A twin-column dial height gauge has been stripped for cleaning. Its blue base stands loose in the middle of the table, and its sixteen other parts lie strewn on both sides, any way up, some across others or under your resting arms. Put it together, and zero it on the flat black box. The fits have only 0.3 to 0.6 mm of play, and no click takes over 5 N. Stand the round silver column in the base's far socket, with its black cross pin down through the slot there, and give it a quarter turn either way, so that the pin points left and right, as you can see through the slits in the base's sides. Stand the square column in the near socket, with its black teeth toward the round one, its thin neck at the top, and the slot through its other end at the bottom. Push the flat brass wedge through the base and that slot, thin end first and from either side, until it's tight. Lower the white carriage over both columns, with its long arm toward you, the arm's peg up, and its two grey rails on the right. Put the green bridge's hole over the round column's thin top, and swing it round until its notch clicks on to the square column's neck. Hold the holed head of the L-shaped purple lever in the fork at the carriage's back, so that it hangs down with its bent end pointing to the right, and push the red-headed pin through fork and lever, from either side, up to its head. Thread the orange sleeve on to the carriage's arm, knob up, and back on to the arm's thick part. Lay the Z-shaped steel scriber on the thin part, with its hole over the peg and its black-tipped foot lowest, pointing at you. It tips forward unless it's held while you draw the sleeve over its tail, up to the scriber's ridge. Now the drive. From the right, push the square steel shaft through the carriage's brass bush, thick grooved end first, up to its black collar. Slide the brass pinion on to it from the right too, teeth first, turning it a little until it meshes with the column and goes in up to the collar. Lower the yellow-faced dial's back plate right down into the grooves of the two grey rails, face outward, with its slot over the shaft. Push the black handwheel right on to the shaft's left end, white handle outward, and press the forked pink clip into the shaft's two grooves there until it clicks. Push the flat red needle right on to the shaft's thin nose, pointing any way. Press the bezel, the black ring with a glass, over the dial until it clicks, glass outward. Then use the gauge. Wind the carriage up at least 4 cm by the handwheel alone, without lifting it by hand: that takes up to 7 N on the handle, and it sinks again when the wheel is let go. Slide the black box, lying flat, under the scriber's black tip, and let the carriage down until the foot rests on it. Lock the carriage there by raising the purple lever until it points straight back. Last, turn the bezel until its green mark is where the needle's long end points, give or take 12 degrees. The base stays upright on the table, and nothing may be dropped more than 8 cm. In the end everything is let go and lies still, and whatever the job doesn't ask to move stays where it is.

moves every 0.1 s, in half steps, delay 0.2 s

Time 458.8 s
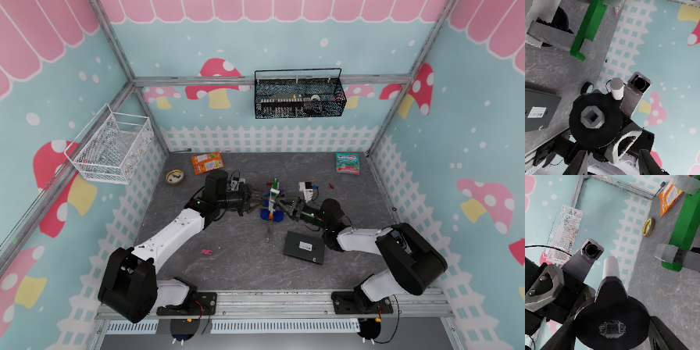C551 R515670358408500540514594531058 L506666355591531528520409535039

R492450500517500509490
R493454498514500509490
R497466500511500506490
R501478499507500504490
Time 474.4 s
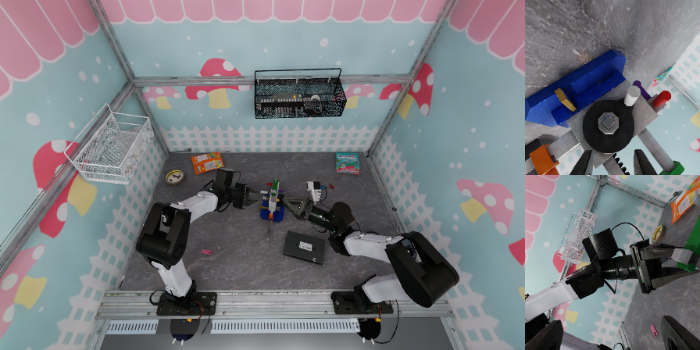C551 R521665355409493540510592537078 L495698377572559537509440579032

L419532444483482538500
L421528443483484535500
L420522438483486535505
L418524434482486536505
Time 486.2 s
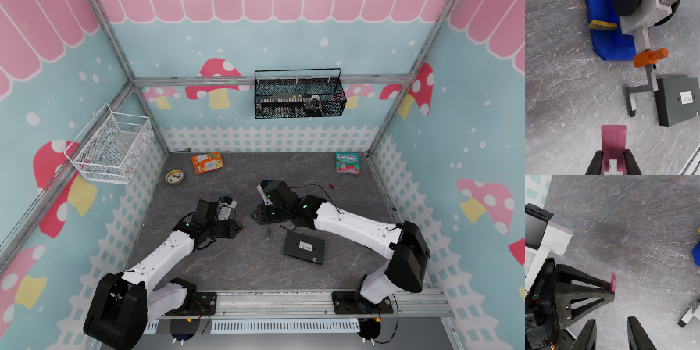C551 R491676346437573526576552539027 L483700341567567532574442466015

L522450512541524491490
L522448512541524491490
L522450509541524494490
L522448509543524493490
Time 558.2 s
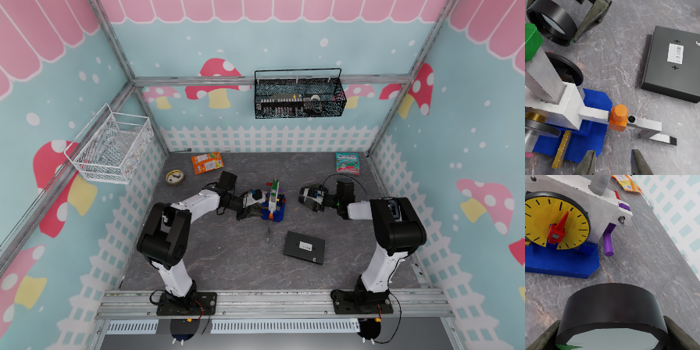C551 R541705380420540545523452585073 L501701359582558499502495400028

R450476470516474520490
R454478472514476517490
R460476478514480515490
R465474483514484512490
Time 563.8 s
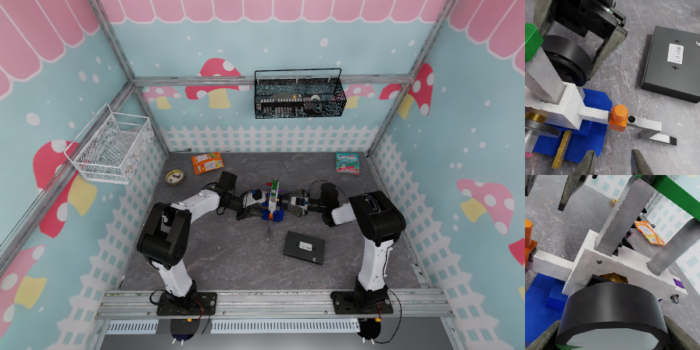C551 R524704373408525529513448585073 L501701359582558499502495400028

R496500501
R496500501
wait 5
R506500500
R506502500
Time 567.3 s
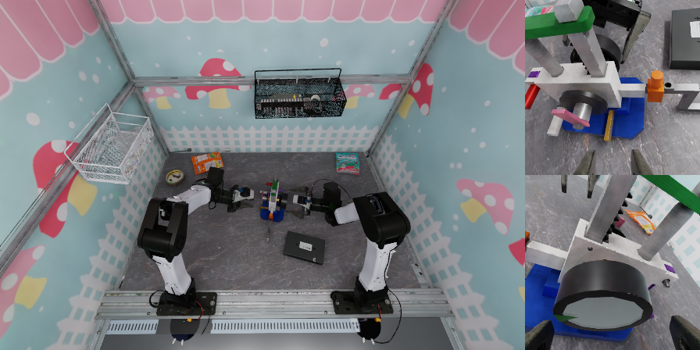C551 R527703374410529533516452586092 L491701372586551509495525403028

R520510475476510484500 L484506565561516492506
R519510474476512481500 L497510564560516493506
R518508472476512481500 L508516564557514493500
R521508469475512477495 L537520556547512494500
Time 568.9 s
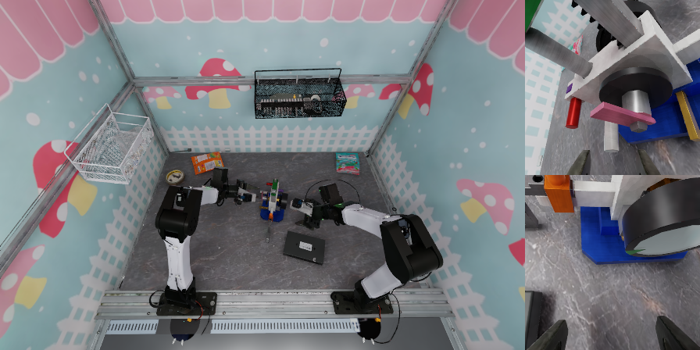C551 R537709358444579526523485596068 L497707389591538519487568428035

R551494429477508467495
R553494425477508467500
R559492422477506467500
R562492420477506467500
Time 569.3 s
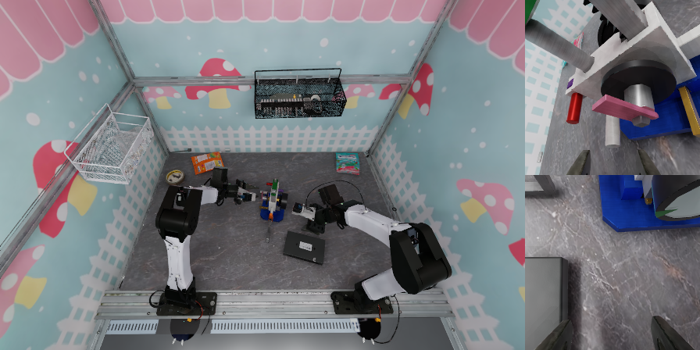C551 R542709350458589520525490596062 L497707389590538520487568428035

R569492413477504464500
R572490407477504461500
R576490406477502461500
R575492410478502463500
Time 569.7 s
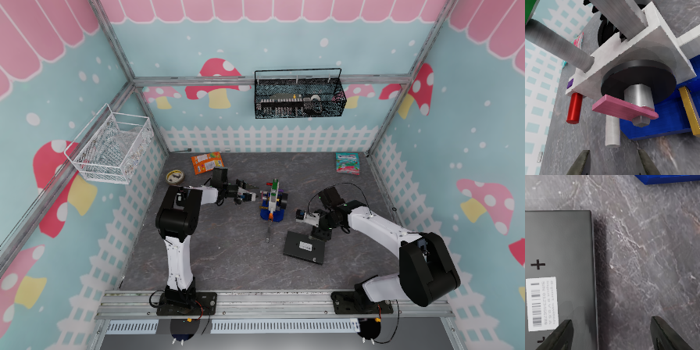C551 R549709340474596512525495597062 L497707389590538520487568428035

R570494417480502467500
R553496434484502474500
R547506442486500480500
R541514447486500483500
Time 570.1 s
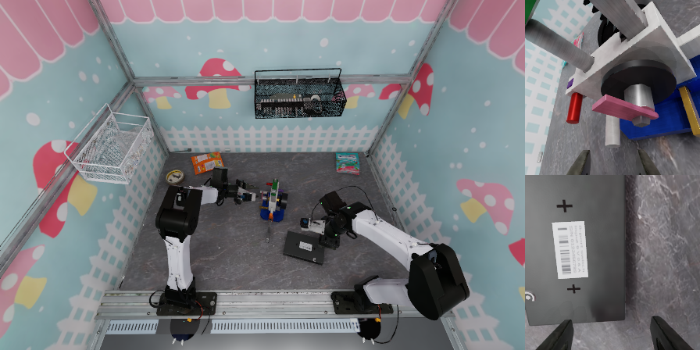C551 R557708332490599507525496597062 L497707389590538520487568428035

R540518449486500485500
R535518450488500487500
R531514454490500490500
R528512457489500491500
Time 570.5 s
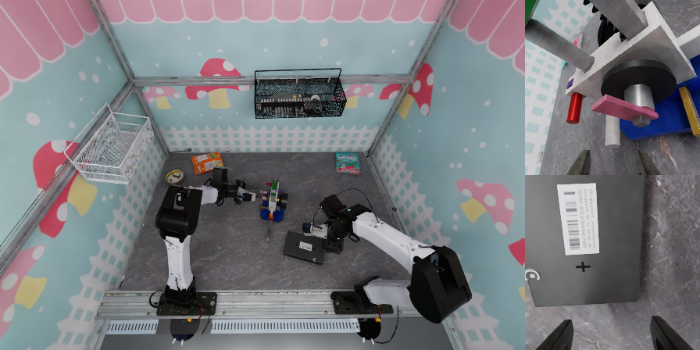C551 R560711328497600503525498597062 L497707389590538520487568428035

R527512458490500493500
R525512460489500491500
R527514458489500491500
R521508464492500494500
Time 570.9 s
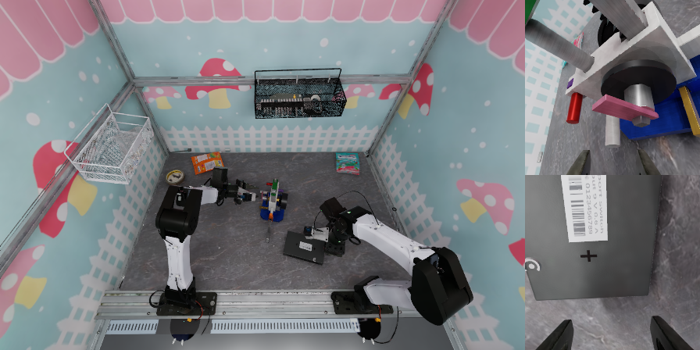C551 R562712326500600502525498597062 L497707389590538520487568428035

R519506465490500495500
R515504469492500497500
R515502469493500498500
R515502469493500498500
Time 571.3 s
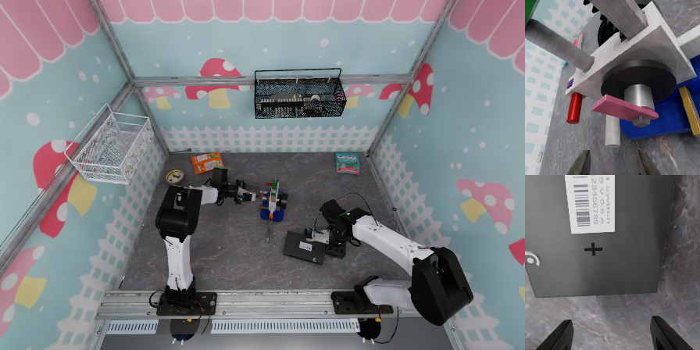C551 R563713325502600502525498597062 L497707389590538520487568428035

R515502469493500498500
R512502475493500498500
R508502482493500498500
R505502490
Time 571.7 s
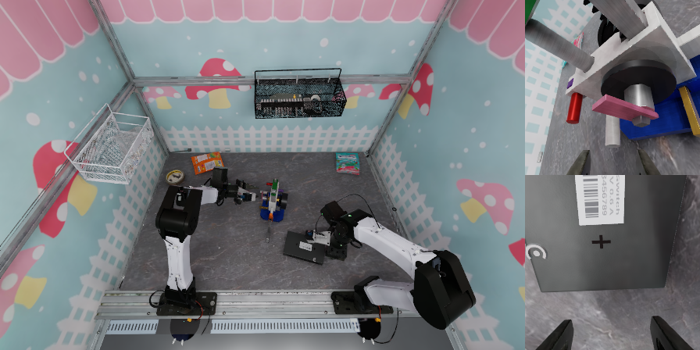C551 R565713323503600500524499597062 L497707389590538520487568428035

R502500496
hold
hold
hold
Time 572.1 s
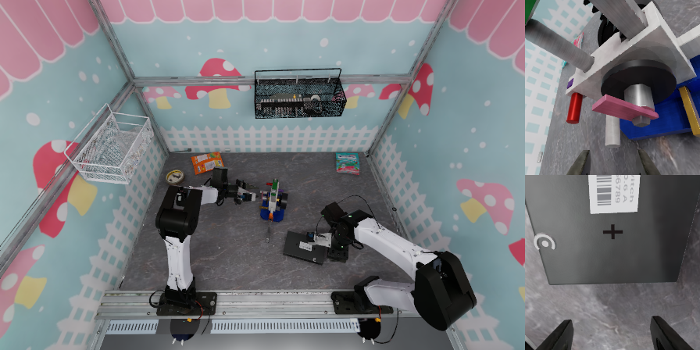C551 R565713321504600498524501597062 L497707389590538520487568428035

hold
L506502500
L510504502
L515506505
L521506505
L518502505
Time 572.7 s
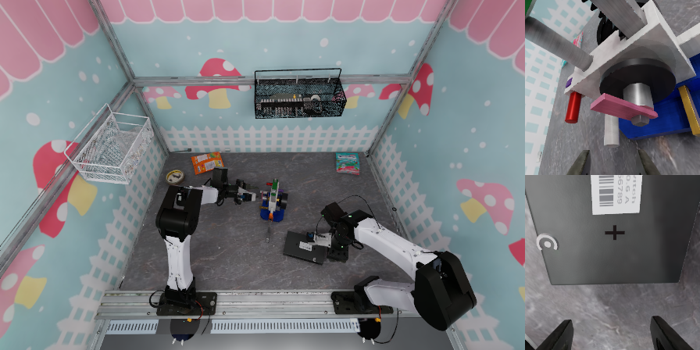C551 R565713321503600498524501597062 L497708390590538520487568428035

L514498503
L511496503
L510496505
L510496505
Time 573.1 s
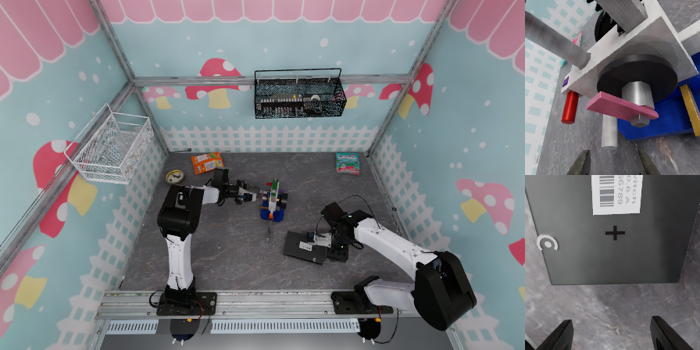C551 R565713321503600498524501597062 L498709390590538520487568428035

L510498502
L507498502
L504500502
hold
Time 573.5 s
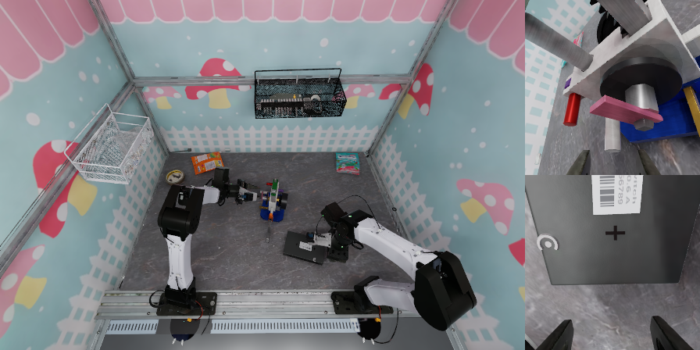C551 R565713321503600498524501597062 L499708390590538520487568428035

L506502503
L511504503
L517506503
L518508505
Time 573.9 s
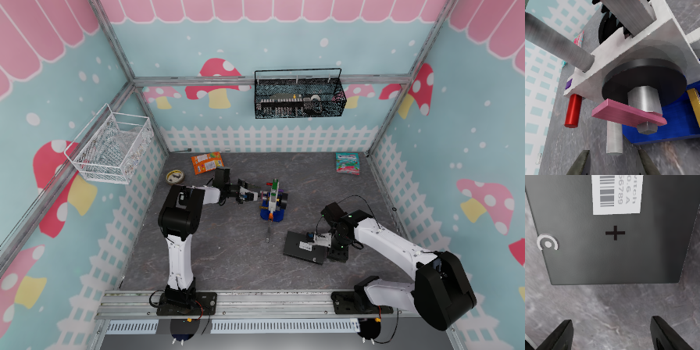C551 R565713321503600498524501597062 L499708391590538521488568428035

L511506506
L504502504
hold
hold
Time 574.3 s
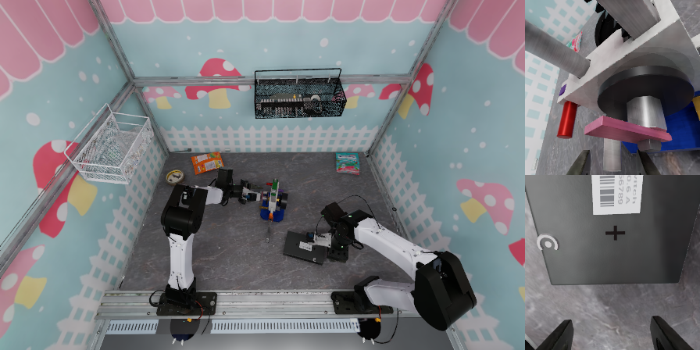C551 R565713321503600498524501597062 L502710391590538520487568428035

hold
L499500501501500501464
L499500501501500501464
L500500500500500500485
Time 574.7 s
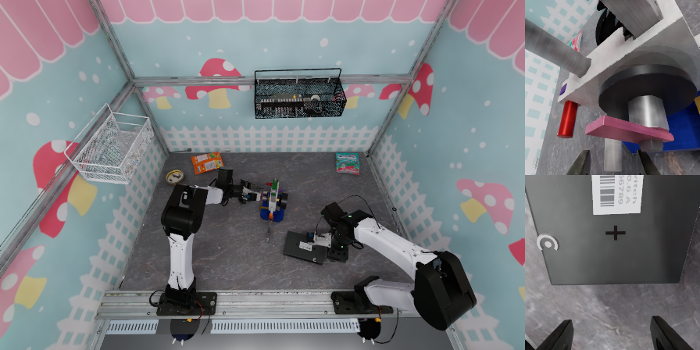C551 R565713321503600498524501597062 L502710391590538520488568428016

L500500500500500500490
L500500500500500500490
L500500500500500500490
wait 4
L500494503
L500488503
L501480504
L501474504
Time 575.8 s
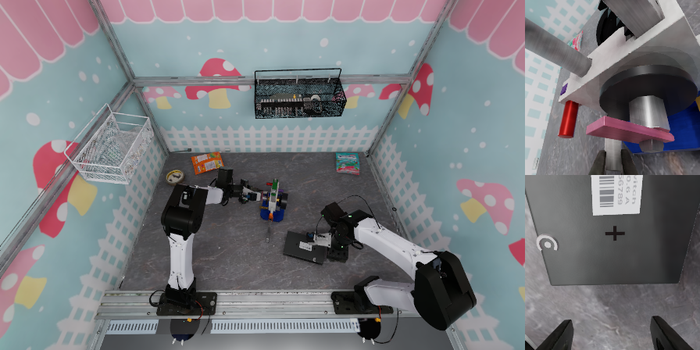C551 R565713321503600498524501597062 L502709391590538520487568428011

L500466503
L500460500
L499452499
L499444496507500499490
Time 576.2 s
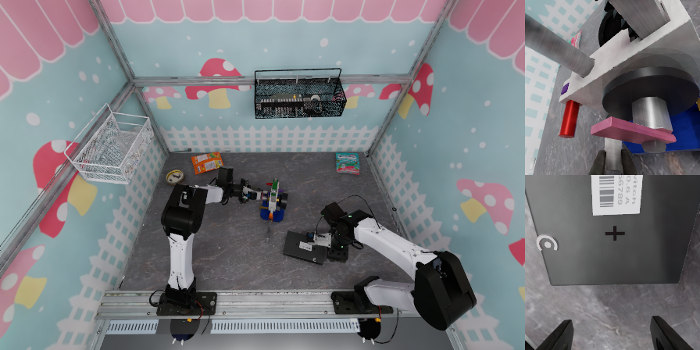C551 R565713321503600498524501597062 L502709391590539519487566426011

L499438493507500499490
L500436492507502499490
L499436487507502496490
L500432483507504496490
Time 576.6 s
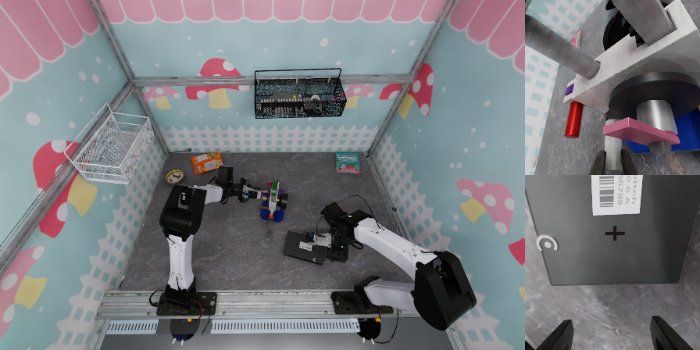C551 R565713321503600498524501597062 L501707391589541520487565425011

L501432477509504495490
L499436473506504495490
L498442472506504495490
L498450469504504496490
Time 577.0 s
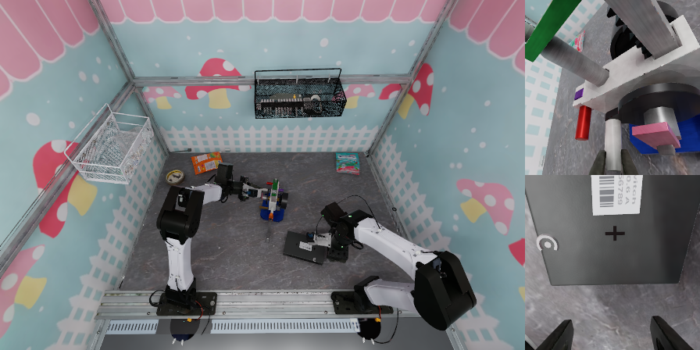C551 R565713321503600498524501597062 L501702390589541521487567427011

L497454465503504494490
L495458463502504496490
L495462460
L495466460
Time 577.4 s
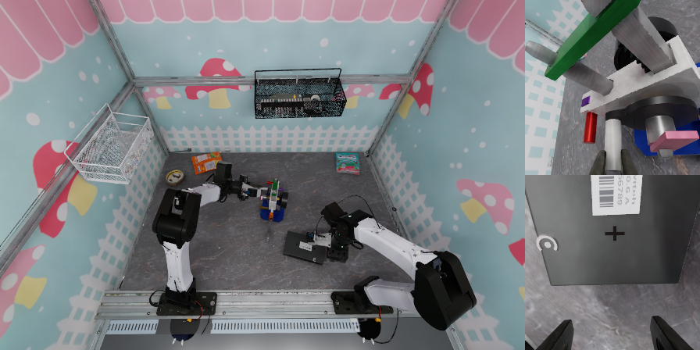C551 R565713321503600498524501597062 L501698388589540522487568428011

L497470459
L496474457
L496478457
L494482456
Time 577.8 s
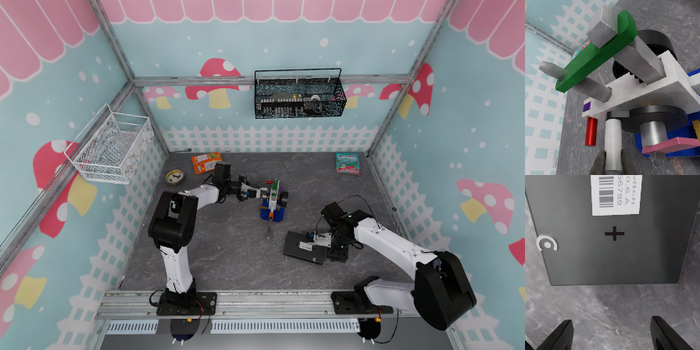C551 R565713321503600498524501597062 L501695386589539522488569429011

L493486457
L494490456
L494494456
L494498456
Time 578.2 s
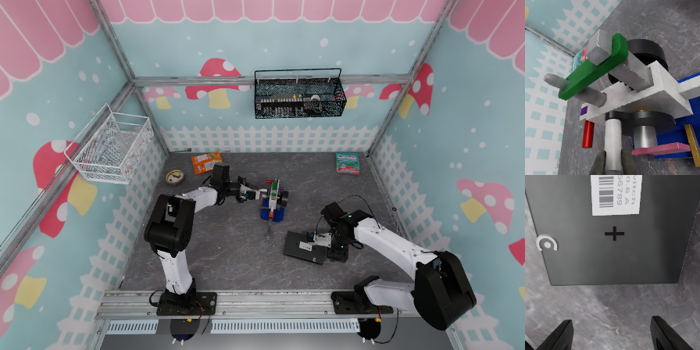C551 R565713321503600498524501597062 L500694383589539522488569429011

L493502457
L494506459494504500490
L494510459494504500490
L494514459493504498490
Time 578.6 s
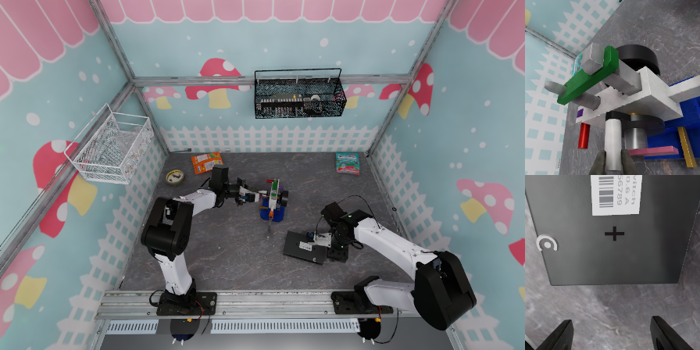C551 R565713321503600498524501597062 L500693380590538523488571430011

L493518460492504500490
L494522462490504501490
L495522463487504501490
L495522463487504501490
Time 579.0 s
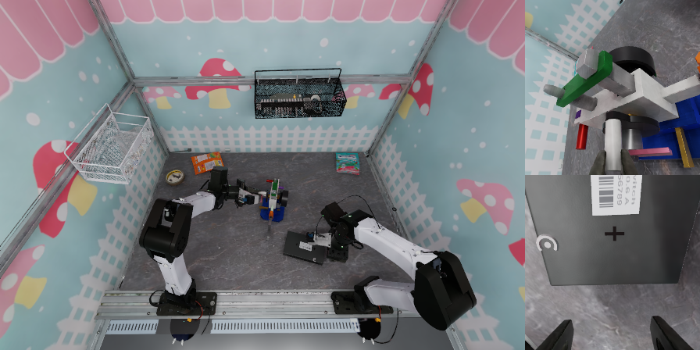C551 R565713321503600498524501597062 L500693380590537524489572432011

L494522464487504501490
L494522464486504502490
L494522464486504502490
L494522464486504502490
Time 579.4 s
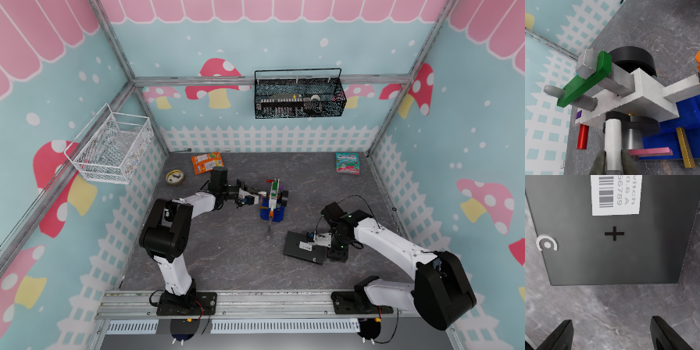C551 R565713321503600498524501597062 L500693380590536524489573433011

L494520467486504502490
L496520476487502501490
L498516486491502503490
L499512493
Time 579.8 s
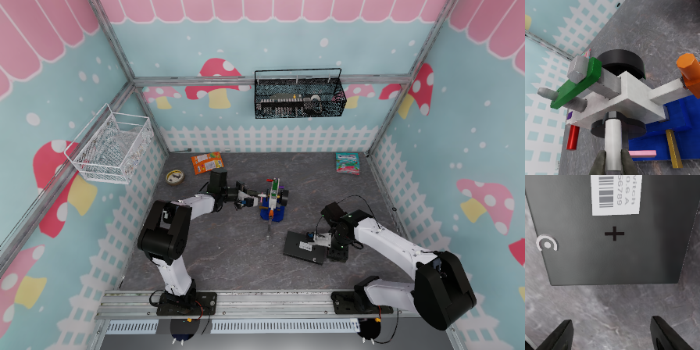C551 R565713321503600498524501597062 L499694376590537522488570430011

L499506499
hold
L500500506
L500500506
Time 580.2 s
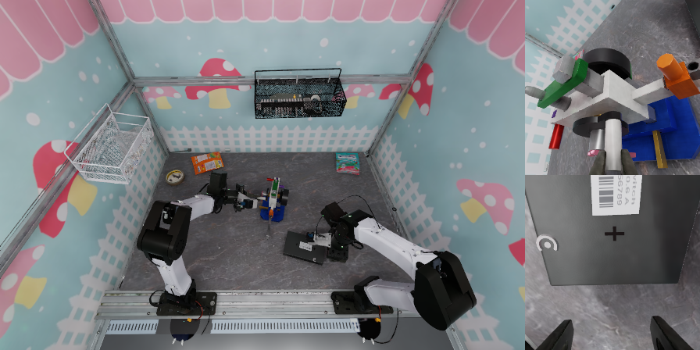C551 R565713321503600498524501597062 L499695374590538520487568428011

L500500506
L500500506
L500500506
L501500504
L500500506
L500500506
L501500504
L499504501
L500508497
L499512496
L499516493
L499520493
L499524493
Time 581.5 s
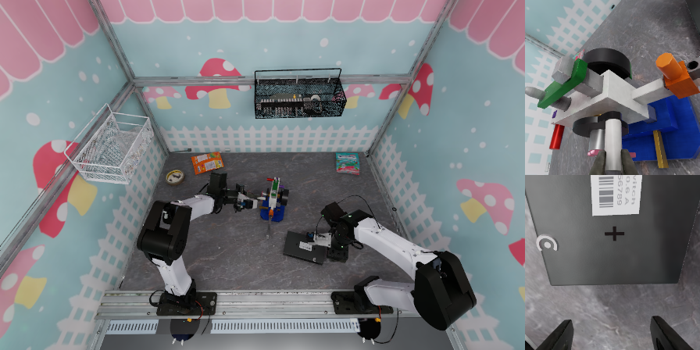C551 R565713321503600498524501597062 L499695374590538520487569429011

L499526496
L499530496
L497534497493498501490
L496536498493498501490
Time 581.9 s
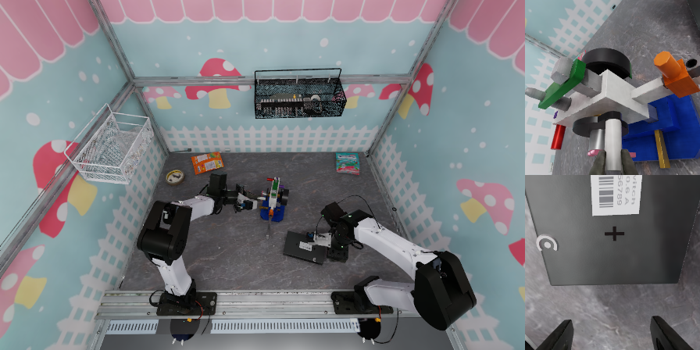C551 R565713321503600498524501597062 L499696374591537521487571430011

L496534504494496503490
L497530508494496503490
L498526513
L498522516
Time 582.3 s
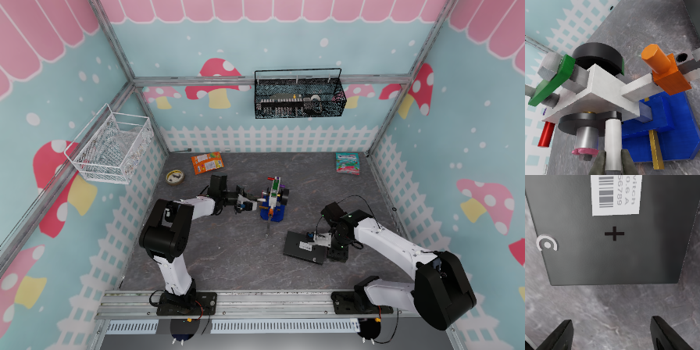C551 R565713321503600498524501597062 L499699374591537519487569429011

L500516514
L498512513
L497510511
L498510510
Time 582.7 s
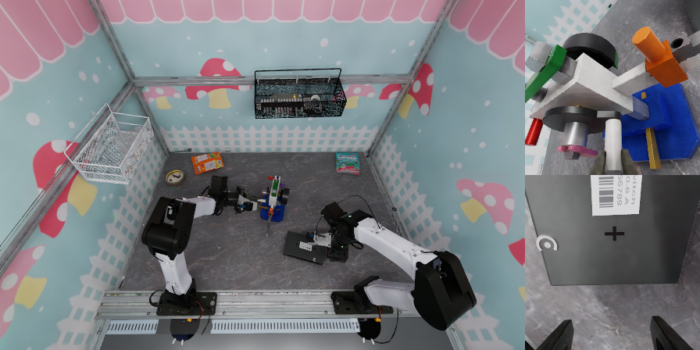C551 R565713321503600498524501597062 L499700375591537519487568428011

L498510510
L498510510
L498508510
L498506510
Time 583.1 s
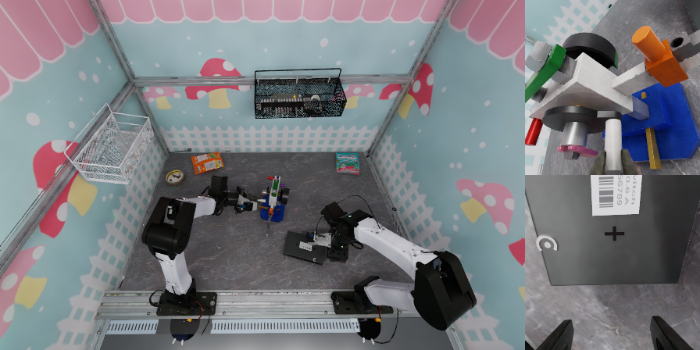C551 R565713321503600498524501597062 L499701375591537519487569428011

L498504507
L497502506
L497502506
L498502504
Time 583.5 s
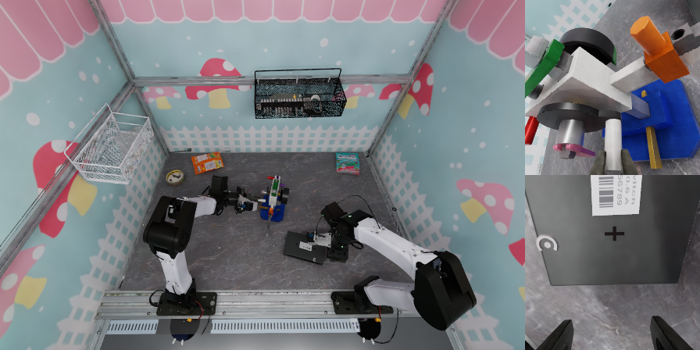C551 R565713321503600498524501597062 L499701375591537519487568428011

L498502504
L498502504
L498500504
hold
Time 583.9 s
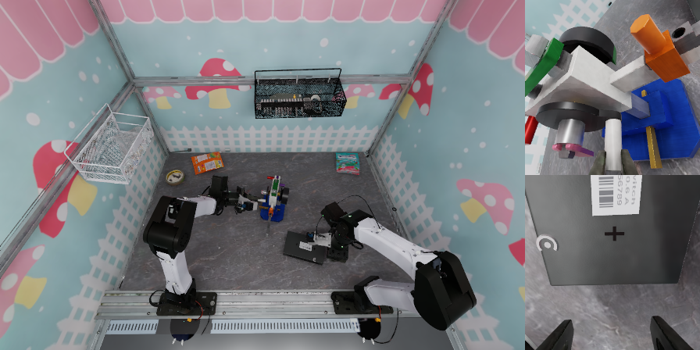C551 R565713321503600498524501597062 L499701375591538519487568428011

hold
hold
hold
hold
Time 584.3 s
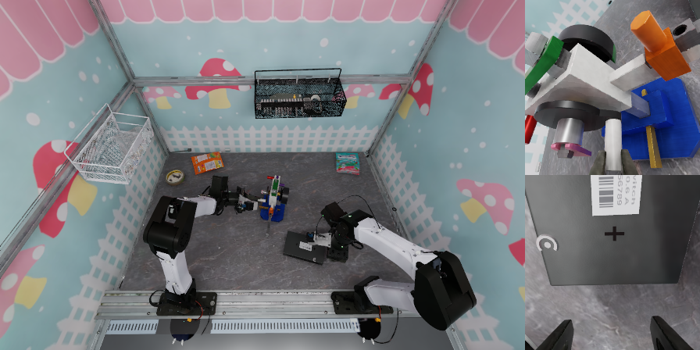C551 R565713321503600498524501597062 L499701376590538520487568428011

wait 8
R499524501
R497548506
R489552505
R483544502
R470522509
